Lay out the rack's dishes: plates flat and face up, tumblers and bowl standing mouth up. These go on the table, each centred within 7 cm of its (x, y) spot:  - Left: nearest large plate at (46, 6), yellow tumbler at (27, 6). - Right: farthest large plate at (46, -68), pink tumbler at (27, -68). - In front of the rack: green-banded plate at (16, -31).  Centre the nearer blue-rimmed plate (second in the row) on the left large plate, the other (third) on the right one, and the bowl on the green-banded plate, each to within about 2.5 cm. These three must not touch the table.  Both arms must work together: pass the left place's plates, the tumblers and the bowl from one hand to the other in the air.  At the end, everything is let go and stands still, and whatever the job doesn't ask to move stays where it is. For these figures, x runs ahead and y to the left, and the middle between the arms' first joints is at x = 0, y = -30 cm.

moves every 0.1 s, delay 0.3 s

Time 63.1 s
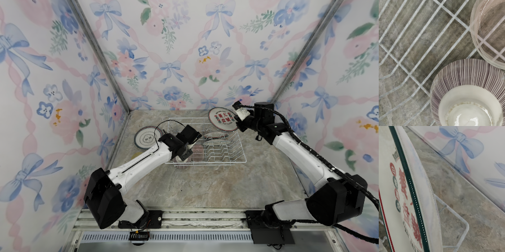C552 R567636374472555579584474547005 L498659339509585552553539425027

R539467499512533553496 L552478525521523498500
R539471498512532552496 L544474528518516494500
R539474497513532551496 L534470531514508490500
R540475497514533550496 L530465532512504487500
R540476498515533550496 L524465526511502488500
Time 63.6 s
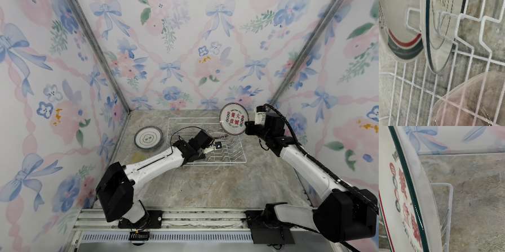C552 R582643369483551584596529502005 L518660344526575561517558421027

R541476499516533549496 L517469521509501489500
R541482501516534547496 L513475515507501491500
R540489501516534545496 L512477512506501492500
R538499502515532541496 L512478511506501493500
R537507502514531537496 L512478510506501493500
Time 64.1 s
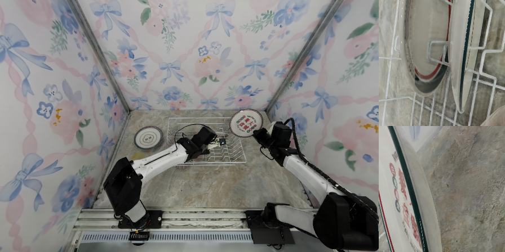C552 R598656363494553585556572459005 L523656349531570564518562424027

R532515505513526529496 L512477510506501492500
R526519506512521521496 L511477509505500492500
R519516508511514511496 L510480508505500493500
R514510511512508504496 L507486506503500495500
R511502512511504499496 L503494503501500497500
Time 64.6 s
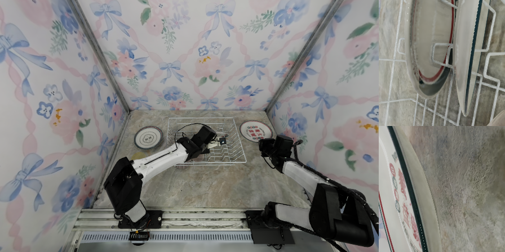C552 R609676357503560580502580440005 L524654351533568566519563425027

R509498512510502497496 L501498501
R509488512511502496496
R508486509510502496496
R508486507509502496496
R508485507509502496496
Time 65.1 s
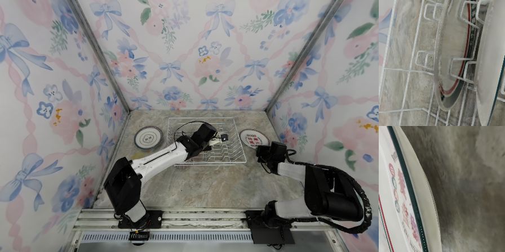C552 R610688356503564577493577436005 L526651352536565567521565427027

R508485507509502496496
R508485507509502496496
R508485508508502496496
R508484509508502496496
R507484509507501497496
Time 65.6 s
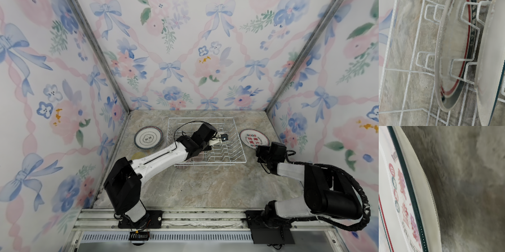C552 R610688356503563577493577437005 L526651352536565567522565427027

R505485509507500497496
R502487508506500498496
R500489506505499498496
R499492504503499499496
R499495503
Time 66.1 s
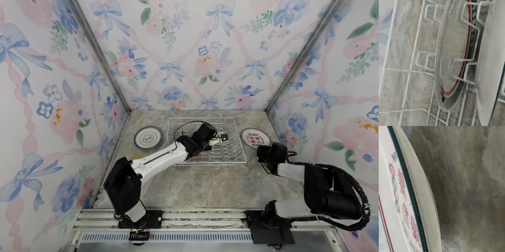C552 R612686357506560579493580440005 L526651352536565568522564427027

R498497501
R499497501
R499497501
R499497501
R499498501
hold
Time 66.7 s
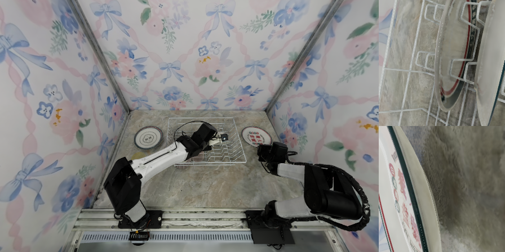C552 R612685358507558581494581442005 L526651352536565567522564427027

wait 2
R500500502501500500496 L505502505501502500500
R500500503 L510504511502504499500
R500503503502500500496 L516508519503505499500
R501507504 L519510526504506499500
R501512503 L520511529504505499500
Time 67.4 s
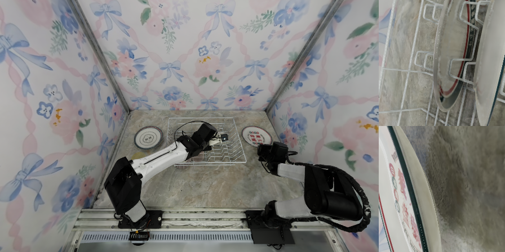C552 R612684358507558581495581442005 L527652353536565567521564426027

R500520501 L519511529504504498500
R499524498 L517510526504502498500
R498525496 L515509523503502498500
R499523494498500501496 L511506517503502499500
R499519494 L508503513503501499500
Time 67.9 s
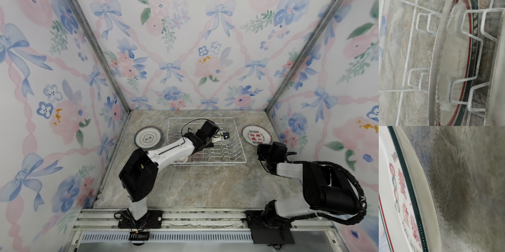C552 R612687359507556583495583444005 L533660363537566565518564425027

R499514496 L505498508503501499500
R498511496 L504496506503501499500
R498510496 L502496504503501499500
R498510495 L502496504503501499500
R498511495497500501496 L502496504503501499500
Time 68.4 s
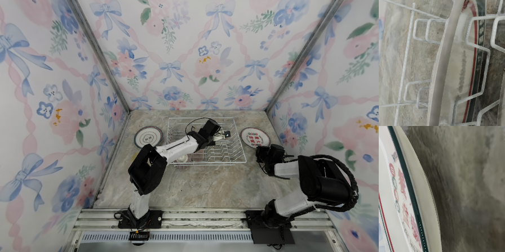C552 R612691359507556582495583444005 L535664367537566565518564425027

R498512494497500501496 L502497503
R498511494497500501496 L501498503
R499508495
R499507496497500501496
R499507496497500501496 L499502499
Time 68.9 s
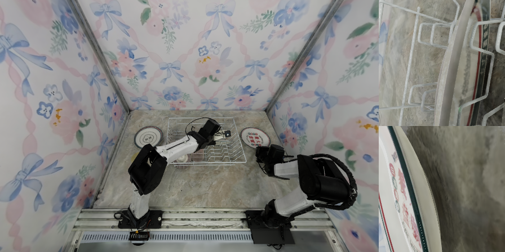C552 R612691359507556583495583445005 L536662367539564566518565426027

R499507496497500501496 L499503499
R499507496497500501496 L499503498
R499507496497500501496 L499503498
R499507496497500501496 L499503498
R499507496497500501496 L499503498
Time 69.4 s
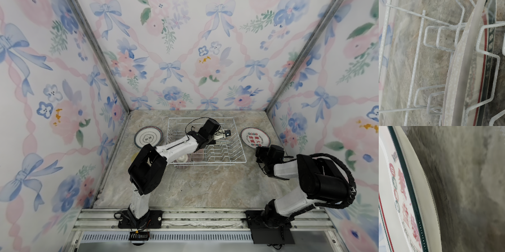C552 R612691359507555583495583445005 L536662368539563567518566427027

R499506496497500501496 L499503498
R499506496497500501496 L499503498
R499506496497500501496 L499502499
R499506496497500501496
R499506496497500501496
R499506497497500501496
R499506496497500501496
R499506497497500501496
R499506497497500501496
R499506497497500501496
R499506497497500500518 L500501499499500500473
R499505497497500500518 L500501499499500500473
R500503498498500500513 L500501499499500500491
